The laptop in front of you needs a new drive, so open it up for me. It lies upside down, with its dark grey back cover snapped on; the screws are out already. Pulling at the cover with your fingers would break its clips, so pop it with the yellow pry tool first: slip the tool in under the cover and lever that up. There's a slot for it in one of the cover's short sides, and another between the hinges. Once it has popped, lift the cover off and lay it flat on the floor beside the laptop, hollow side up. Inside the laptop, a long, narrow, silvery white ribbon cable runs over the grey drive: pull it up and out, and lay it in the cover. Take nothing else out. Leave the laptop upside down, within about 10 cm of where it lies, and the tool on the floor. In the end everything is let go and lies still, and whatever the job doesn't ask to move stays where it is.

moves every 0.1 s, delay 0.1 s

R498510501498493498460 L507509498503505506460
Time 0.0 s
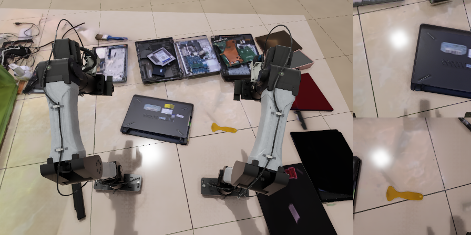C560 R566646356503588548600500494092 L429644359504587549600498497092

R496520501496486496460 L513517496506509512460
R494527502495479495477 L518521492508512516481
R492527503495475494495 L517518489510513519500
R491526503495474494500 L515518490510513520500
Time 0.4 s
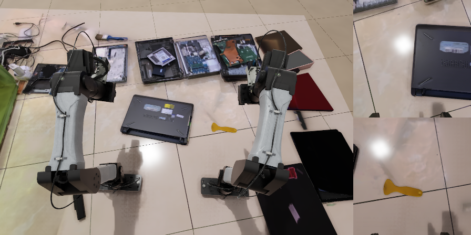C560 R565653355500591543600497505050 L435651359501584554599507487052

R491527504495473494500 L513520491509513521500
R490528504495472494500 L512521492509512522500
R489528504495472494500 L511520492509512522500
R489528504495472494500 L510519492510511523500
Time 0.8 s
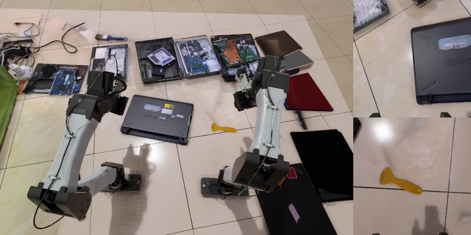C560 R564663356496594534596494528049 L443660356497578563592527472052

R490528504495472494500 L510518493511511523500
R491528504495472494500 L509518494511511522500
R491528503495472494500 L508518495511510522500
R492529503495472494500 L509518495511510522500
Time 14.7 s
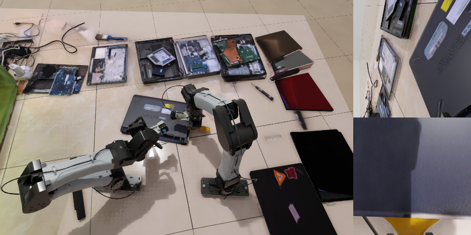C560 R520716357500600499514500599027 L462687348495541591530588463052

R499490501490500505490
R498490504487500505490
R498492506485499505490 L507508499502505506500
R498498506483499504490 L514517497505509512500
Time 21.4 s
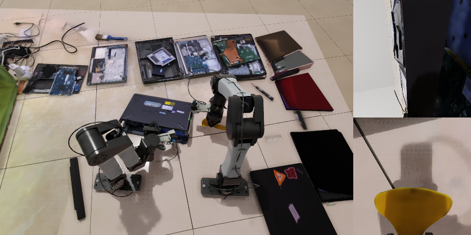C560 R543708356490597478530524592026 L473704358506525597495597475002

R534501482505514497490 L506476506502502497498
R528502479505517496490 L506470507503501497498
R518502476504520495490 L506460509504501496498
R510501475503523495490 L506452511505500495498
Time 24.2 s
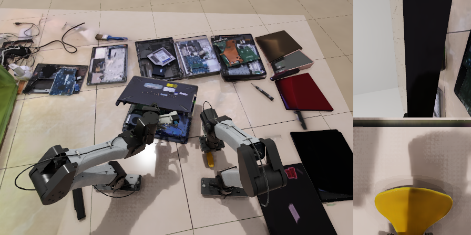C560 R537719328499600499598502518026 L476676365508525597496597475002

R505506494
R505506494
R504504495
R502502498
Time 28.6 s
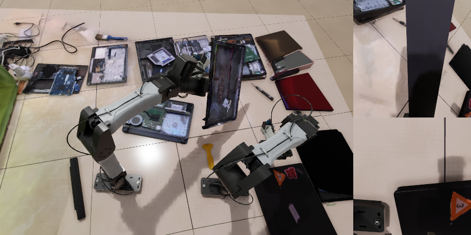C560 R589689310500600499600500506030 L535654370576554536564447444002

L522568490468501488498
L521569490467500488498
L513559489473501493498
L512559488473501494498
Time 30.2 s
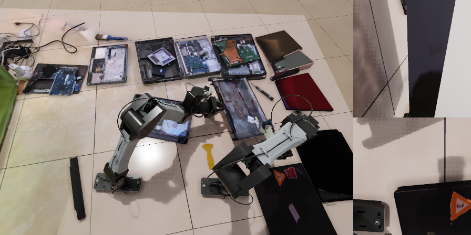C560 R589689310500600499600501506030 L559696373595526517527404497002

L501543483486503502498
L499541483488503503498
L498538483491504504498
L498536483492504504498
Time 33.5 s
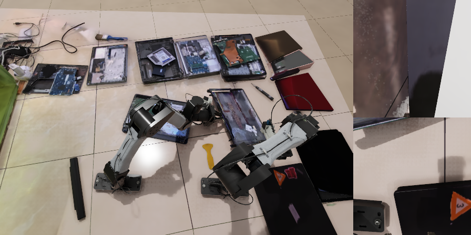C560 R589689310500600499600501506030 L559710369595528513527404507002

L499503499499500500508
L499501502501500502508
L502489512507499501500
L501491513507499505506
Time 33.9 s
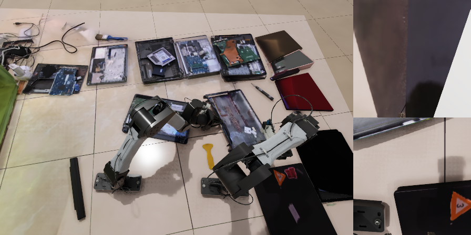C560 R589689310500600499600501506030 L557717364593536508534407517012

L500494513507499508505
L499496515507499511505
L499497516508498512500
L496495516509498511500
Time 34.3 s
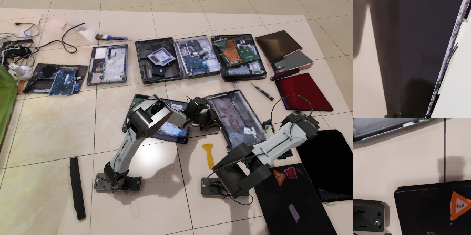C560 R589689310500600499600501506030 L555719363588547502546414522018

L492496516510498511500
L489494516511498510505
L486493516512497508505
L485488518513497505507
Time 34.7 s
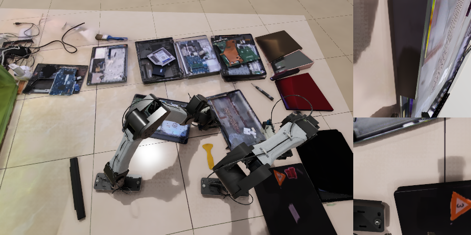C560 R589689310500600499600501506030 L553719361582557498555420524021

L483484518513496503505
L482470519513496502515
L485457520513496501513
L487446523515496499506
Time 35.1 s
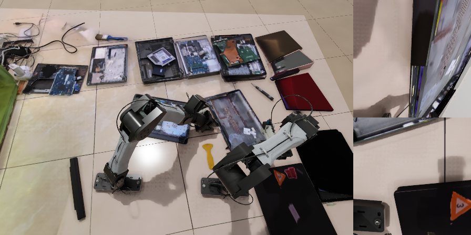C560 R589689310500600499600501506030 L548717357578562496561425526036

L484438527517495498521
L479432529518493497521
L476433529519492497509
L470444528518490500500
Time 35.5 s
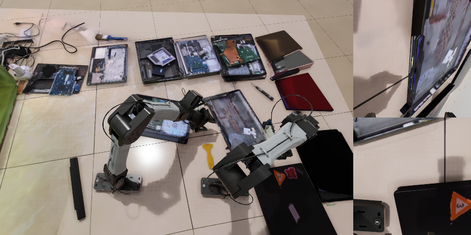C560 R589689310500600499600501506030 L541707355576565497563428529059

L464455525517489502500
L461461525516488504500
R488501509500495500500 L459463526516487504500
R476502518500490500500 L459463526517487504500
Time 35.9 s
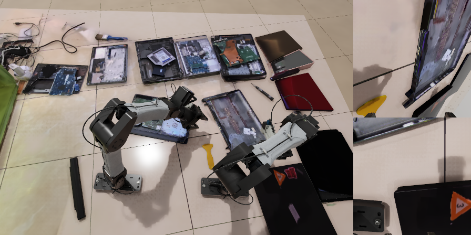C560 R589689310500600499600501506030 L529701354571570503565433535059

R467502524500486500500 L457464526516486505500
R463504524500486500500 L457465525516486506500
R462506522500487501500 L456465525516486506500
R462507521499488501500 L456466525516486506500
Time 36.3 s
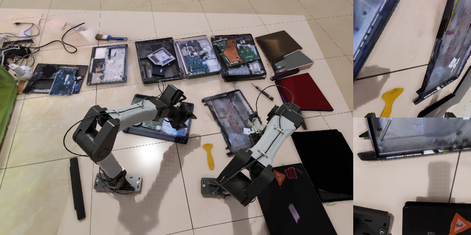C560 R580689320501600500597499524030 L515696354564576510567438541059

R461508520498488501500 L455467525515486506500
R462509521498488501500 L454468524515486507500
R464509523498488501500 L453469523515486508500
R465508525499488500500 L453469522515487508500
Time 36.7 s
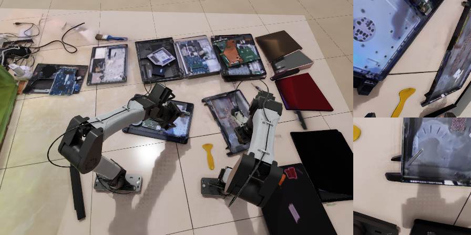C560 R567690328500600499591500541030 L501693353556581517566444550059

R466505527500488500500 L452469522515487508500
R466502529502488500500 L452470522514487509500
R466501530502487500500 L451470521514488510500
R465502529502487500500 L451470521515489510500
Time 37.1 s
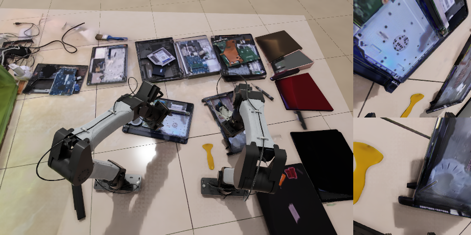C560 R556692337500600497583501556030 L487690352547586522563450559059

R465502529501486500500 L451468522516489511500
R465502528501486500500 L450467522516490511500
R464502529501485500500 L449466522516490512500
R464503529502485500500 L449464523517491512500
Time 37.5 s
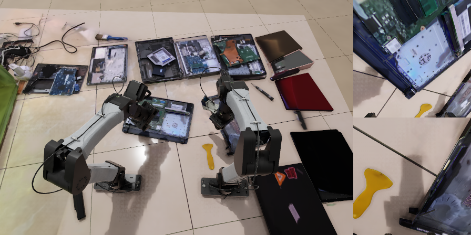C560 R546692347501600497573501569030 L473688350537590524559458569059

R464503529502484501500 L449461523517492513500
R464503529501484501500 L448460523517492513500
R464503529501482501500 L447460523517492514500
R462503528501481500500 L446461522517492515500
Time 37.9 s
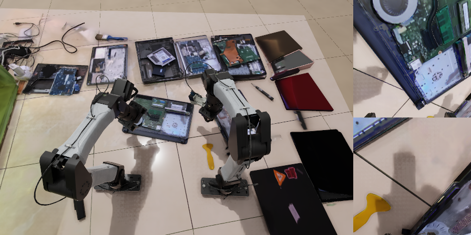C560 R535693357501600498562501579030 L459685350527593526553463576059

R462503527501481500500 L445461520516492516500
R462503526500481500500 L444461519515493517500
R464505525500481500500 L443461518515493517500
R464506524500480500500 L442462517514493518500
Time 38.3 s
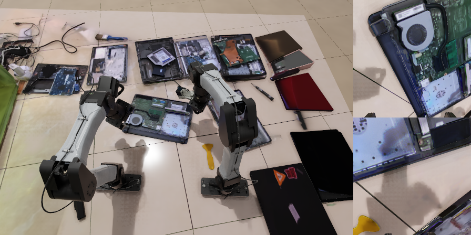C560 R523694368501600500547500588030 L446682350517594528546467582059

R463506523499480500500 L441462514513493519500
R462510522499481500493 L454465515513497517500
R462515520500483500493 L467469516512500515500
R464517516499485500500 L477472516512502513500
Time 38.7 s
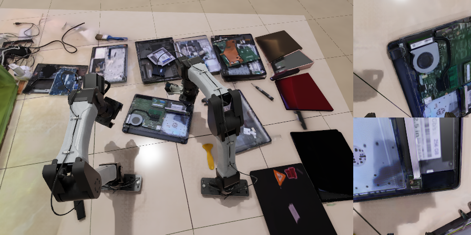C560 R512696378501600500532500595025 L435679350508595531541469586059

R474513509499488500500 L479472516512502512500
R479514505499491500500 L479473516512501512500
R482515502499494500500 L480473516512501512500
R482517501499495500500 L483477514510501510500
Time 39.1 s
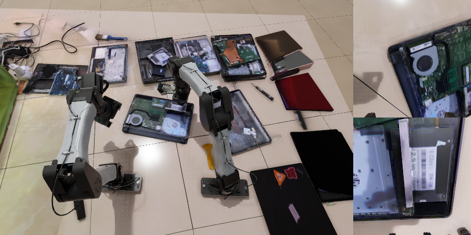C560 R505700382501600500523500597023 L433677351506594533543468584059

R483518499499496500500 L488484509507501508500
R485515500500497500500 L493491505504500505500
R486512500 L497496502
R488512500 L499498501
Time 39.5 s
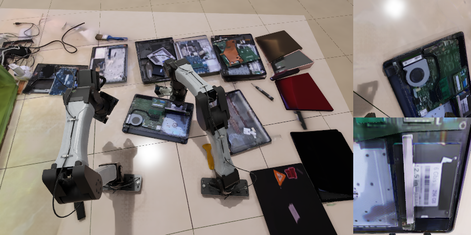C560 R502704382502600499521501598023 L430673354499592540546465582059

R488512501
R488511501
R488511501
R489508501
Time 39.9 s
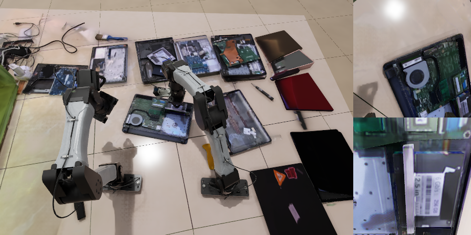C560 R500706382502600498520501598023 L429672354498592540546465582059

R491506500
R493505500
R494505500
R494505500
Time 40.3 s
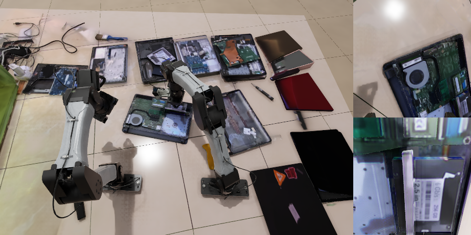C560 R499707383502600498521501598023 L429672354498591540546465581059

R494505499
R495504499
R496503499
R499502500
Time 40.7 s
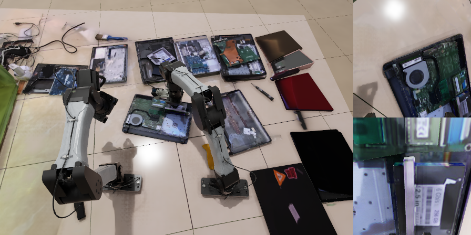C560 R498708383502600499519501598023 L429672354498591540546465581059

hold
hold
hold
R500507500500499500500
R500513499500498500500
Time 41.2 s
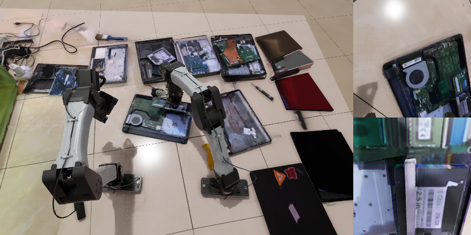C560 R497708383501600499519501598023 L429672354498591540546465581059

R501518496498497499500
R505521490496497498500
R505519489496497497500
R505517489496497497500
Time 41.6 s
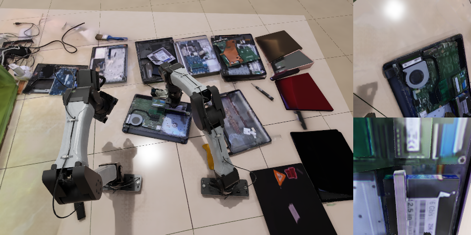C560 R496711385500600502519498598023 L429672354498591540546465582059

R504516491496497498500
R505516491496497498500
R506517490496497498500
R506517490496498498500
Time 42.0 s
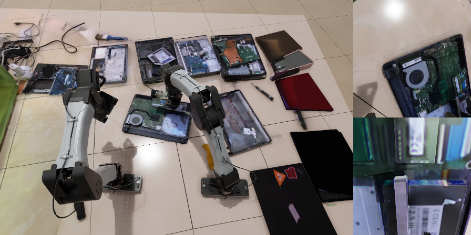C560 R496714384500600502518498598023 L429672354498591540546465582059

R506515491496498498500
R505513491496498498500
R505511491496498498500
R506510491496498498500
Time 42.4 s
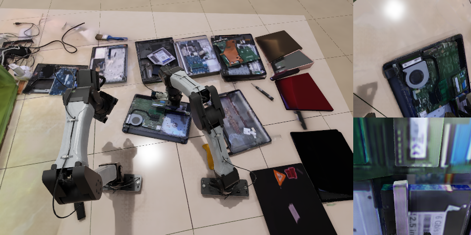C560 R496715384500600501518499598023 L429672354498591540546465582059

R506510491496498498500
R505509491496498498500
R504507493497498498500
R503505495
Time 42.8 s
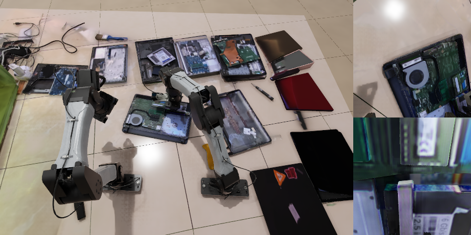C560 R496716383501600500518500598023 L429672354498591540546465582059

R503505495
R503505495
R503499493
R503494491
R502494492
R502494492
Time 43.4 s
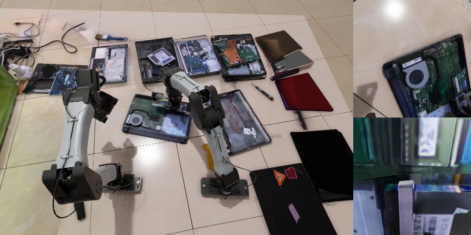C560 R497716383501600500517500599023 L429672354498591540546465582059

R501497494
R501500494
R501502494
R502503494
R502504493
R502505493
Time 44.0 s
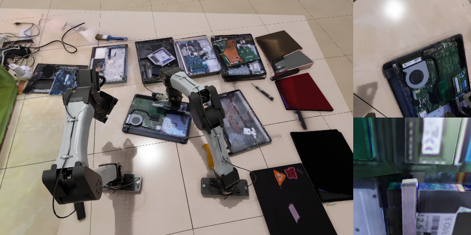C560 R497716383501600499517500599023 L429672354498591540546465582059

R502505493
R502505493
R502505493
R502505493
R502505493
R502505493
R502505493
R502505493
R502505493498500499476
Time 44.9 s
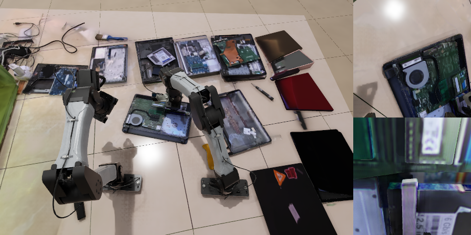C560 R497716383501600500517500599023 L429672354498591540546465582059

R502505493498500499476
R502505494498500499493
R502505494498500499493
R502505494498499499493
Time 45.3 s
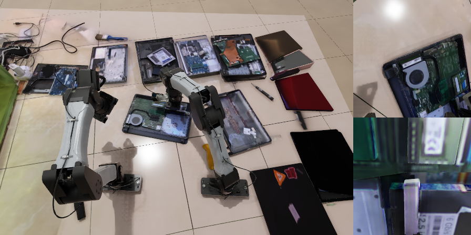C560 R497716383501600500517500598007 L429672354498591540546465582059

R502505494
R502505494
R502505494
R502505494
R502505494
R502505494
R502505494
R502505494
R501501497
R500498500
R499492501
R499487501
R500474501
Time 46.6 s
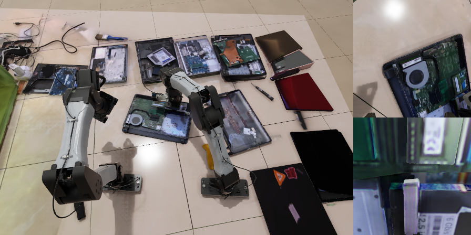C560 R497716382501600499518501598007 L429672354498591540546465582059

R500460502
R512458503
R522462508505500503493
R525467505505500503493
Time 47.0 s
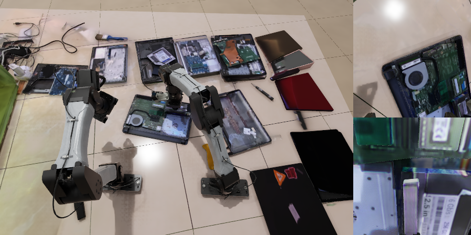C560 R498711380504600494516505599007 L429672354498591540546465582059

R535469503505501503493
R540474501505500503493
R543479501504499502493
R545480502505499502493
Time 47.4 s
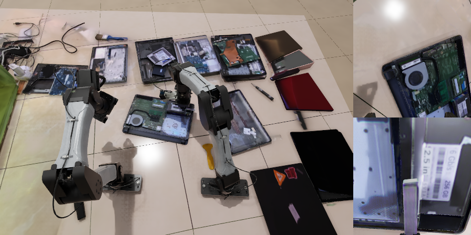C560 R510708379503600493517506598007 L429672354498591540546465582059

R544481502505498502493
R544481501505498502493
R544481502506498502493
R545482501506498502493
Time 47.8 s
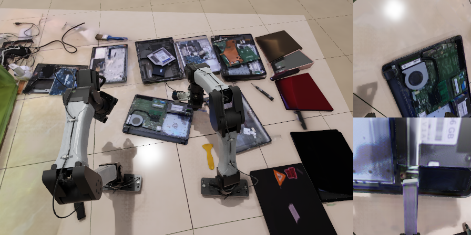C560 R524707377503600493518507598007 L429672354498591540546465582059

R545482500505498501493
R545483501505498501493
R545484501506498501493
R545484501506498501493
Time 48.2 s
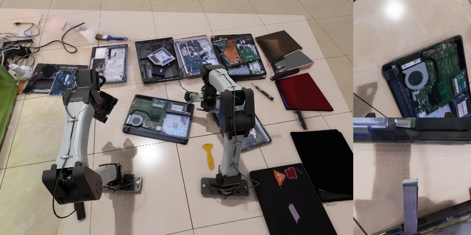C560 R539707375501600493518507598007 L429672354498591540546465582059

R545483500505497500493
R545484500505497500493
R545485500505497500493
R546488500506497500493
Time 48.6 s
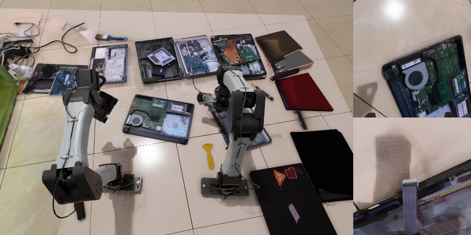C560 R553707373500600493518507598007 L429672354498591540546465582059

R546490500506497499493
R543492499505497499493
R537500499505497499493
R531507500505497499493
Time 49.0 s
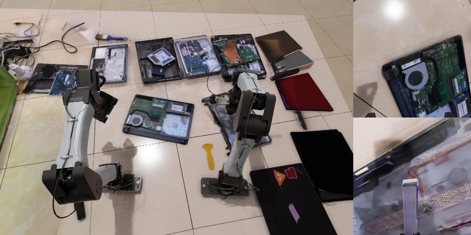C560 R567708372499600494518506598007 L429672354498591540546465582059

R521506499503498499493
R515507499
R511510501
R509513499
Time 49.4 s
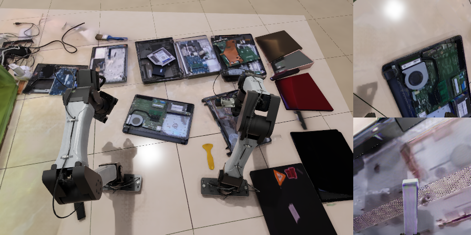C560 R573712372500600498516502599007 L429672354498591540546465582059

R509512498
R508510498
R508506500
R507505500
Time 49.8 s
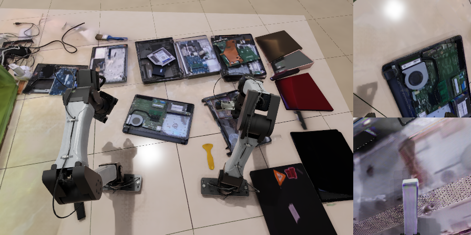C560 R574717371500600497516503599007 L429672354498591540546465582059

R506505500
R506505500
R506504500
R506504500
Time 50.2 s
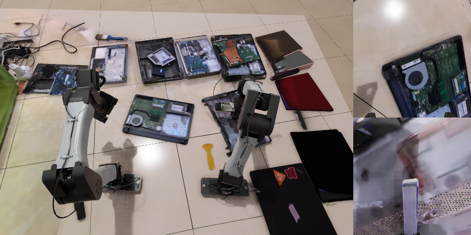C560 R574720371500600497515503599007 L429672354498591540546465582059

R506501500
R506500500
R506498501
R506498501
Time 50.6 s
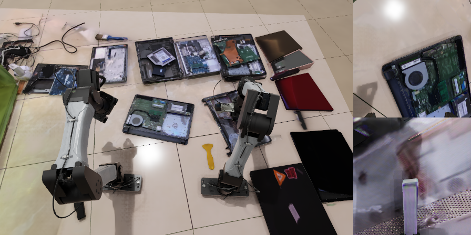C560 R574721371499600497515503599007 L429672354498591540546465582059

R506498501
R506498501
R505498501
R503498501
R502498502
R501498502
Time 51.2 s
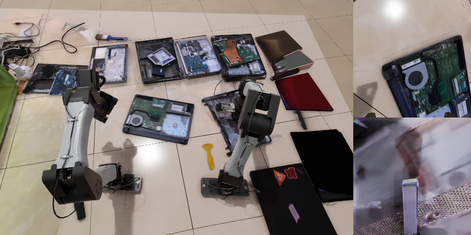C560 R575721371500600497516503599007 L429672354498591541546465582059

R501498502
R501498502
R501498502
R501498502
R500498502
R501498502
R500498502
R500498502
R500498502
R500498502
R500498502
R500498502
R500498501
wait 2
R500499500500500500517
R500499500500500500517
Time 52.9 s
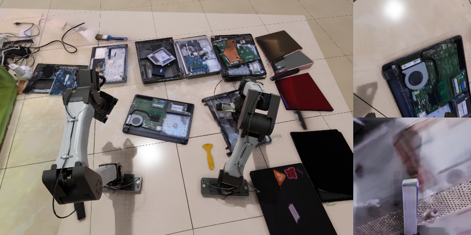C560 R575721371500600497516503599009 L429672354498591541546465582059

R500499500500500500513
hold
hold
hold
